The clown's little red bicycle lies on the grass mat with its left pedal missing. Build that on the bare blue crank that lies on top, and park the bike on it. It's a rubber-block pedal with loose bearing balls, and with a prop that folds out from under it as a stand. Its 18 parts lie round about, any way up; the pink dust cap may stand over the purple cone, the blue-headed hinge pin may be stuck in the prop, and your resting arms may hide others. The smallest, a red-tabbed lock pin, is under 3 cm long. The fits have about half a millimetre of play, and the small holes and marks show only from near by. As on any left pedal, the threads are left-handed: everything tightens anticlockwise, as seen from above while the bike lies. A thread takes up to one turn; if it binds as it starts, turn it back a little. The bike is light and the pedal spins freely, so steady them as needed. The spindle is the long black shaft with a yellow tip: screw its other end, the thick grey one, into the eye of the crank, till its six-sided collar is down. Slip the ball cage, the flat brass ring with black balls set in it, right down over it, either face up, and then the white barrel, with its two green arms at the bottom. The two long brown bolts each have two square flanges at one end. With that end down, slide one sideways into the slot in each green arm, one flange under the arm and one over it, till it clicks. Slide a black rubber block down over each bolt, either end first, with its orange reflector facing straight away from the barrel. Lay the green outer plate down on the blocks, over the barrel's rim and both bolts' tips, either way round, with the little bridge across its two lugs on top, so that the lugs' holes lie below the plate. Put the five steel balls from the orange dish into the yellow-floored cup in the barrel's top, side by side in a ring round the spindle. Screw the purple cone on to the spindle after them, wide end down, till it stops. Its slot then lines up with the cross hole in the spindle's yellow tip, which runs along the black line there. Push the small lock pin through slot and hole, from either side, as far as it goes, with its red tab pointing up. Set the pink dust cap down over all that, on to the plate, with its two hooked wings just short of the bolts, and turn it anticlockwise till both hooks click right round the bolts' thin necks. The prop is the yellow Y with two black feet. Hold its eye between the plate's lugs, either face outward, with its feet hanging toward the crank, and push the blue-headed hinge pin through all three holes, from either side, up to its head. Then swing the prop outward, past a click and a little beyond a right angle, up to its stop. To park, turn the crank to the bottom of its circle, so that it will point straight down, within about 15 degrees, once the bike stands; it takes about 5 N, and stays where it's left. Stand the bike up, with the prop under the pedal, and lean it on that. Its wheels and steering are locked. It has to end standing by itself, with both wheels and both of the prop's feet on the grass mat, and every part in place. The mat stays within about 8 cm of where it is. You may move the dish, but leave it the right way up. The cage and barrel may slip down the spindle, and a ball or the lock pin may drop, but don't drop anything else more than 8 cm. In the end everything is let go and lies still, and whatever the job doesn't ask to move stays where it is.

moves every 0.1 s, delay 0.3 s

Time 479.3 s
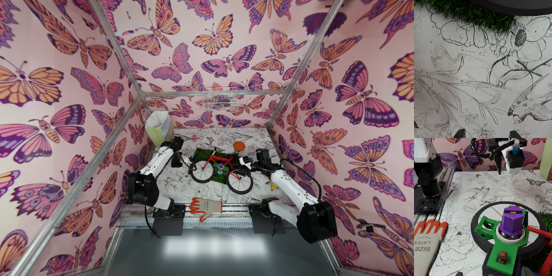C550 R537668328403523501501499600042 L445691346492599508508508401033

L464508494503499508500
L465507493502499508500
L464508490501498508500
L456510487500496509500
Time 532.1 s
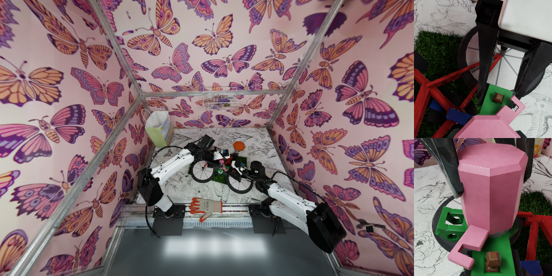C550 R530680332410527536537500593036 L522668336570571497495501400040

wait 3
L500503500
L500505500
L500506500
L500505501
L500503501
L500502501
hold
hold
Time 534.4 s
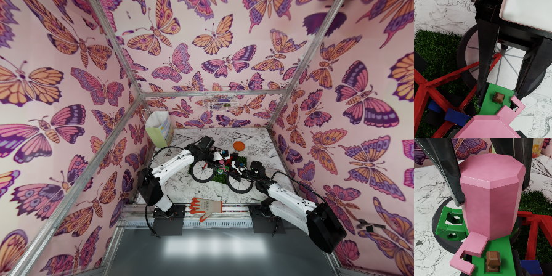C550 R530680332411527536537500593036 L522670336570571497494501400040

L500501505501486501490
L500501506500485502490
L500501506500485502490
L500501506499485502490
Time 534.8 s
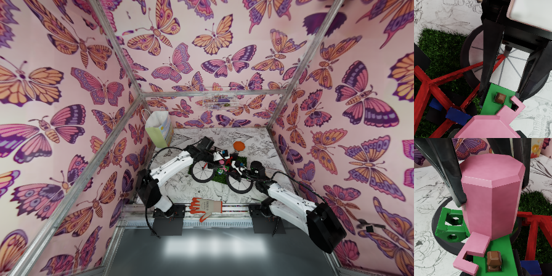C550 R530680332411527536537500593036 L522670336571570501501501400040

L499501506500485501490
L499501506500485501490
L499501506500485501490
L499501506499484501490
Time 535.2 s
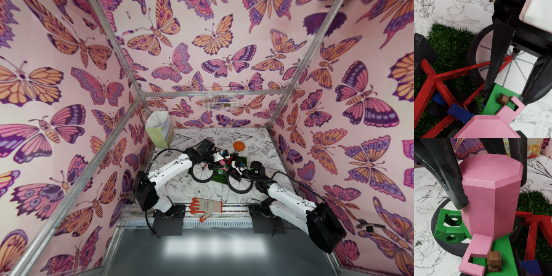C550 R530680332411527536537500593036 L522670336570571508510501400040

L498501506499484501490
L498501506500484501490
L498501505500485501490
L498501504499485501490
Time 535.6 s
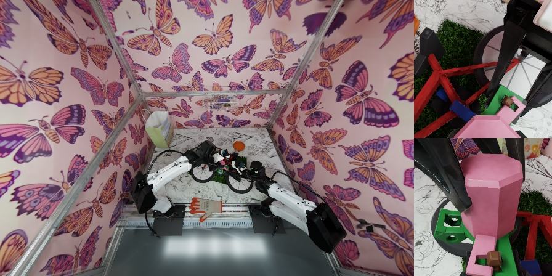C550 R530680332411527536537500593036 L522670336569571515520501402040

L498501503499485501490
L498501503499485501490
L499501502499485501490
L499501502499485501490
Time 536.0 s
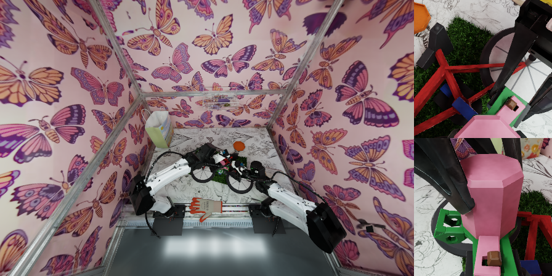C550 R530680332411527536537500593036 L522670336567571523531502405040

L499502502499488500490
L498501502500492500490
L499501501500495500490
L499501502499496501490
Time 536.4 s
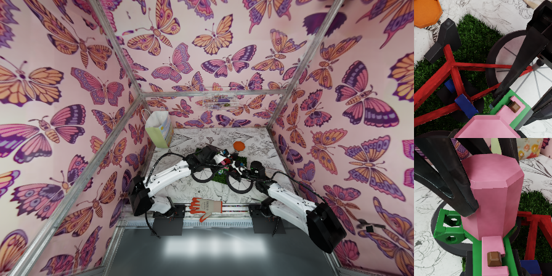C550 R530680332411527536537500593036 L522670336564571530541502409040

L499501501499496501490
L499501501499496501490
R500500499500500500514 L499501501500498500490
R500500499500500500509 L499500502500501500490
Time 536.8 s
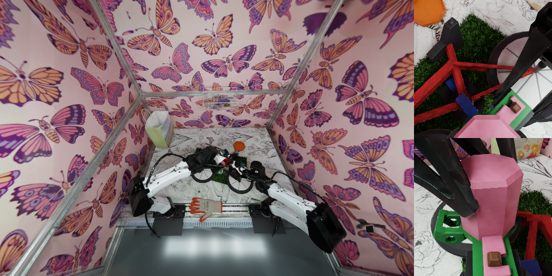C550 R530680332411527536537500593036 L522670336563571533545501411040

R500500500500500500518 L499501502
R500500501500501500511
R501501501500501499508
R501501502
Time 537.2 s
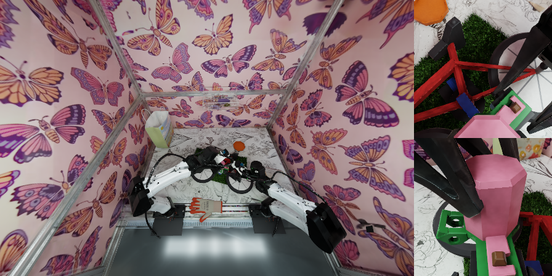C550 R530680332410527535537500593047 L522670336562571534546501411040

R501501502
R501499502
R501499502
R500499502
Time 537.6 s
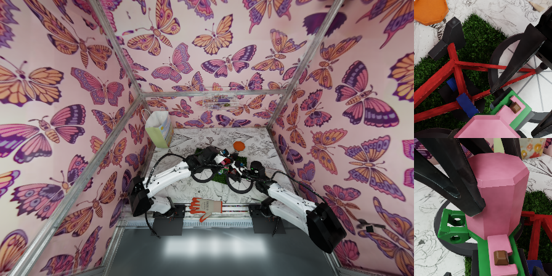C550 R530680331410527535536500593058 L522670336562571534546501411040

R500498503
R500498502
R500498501
hold
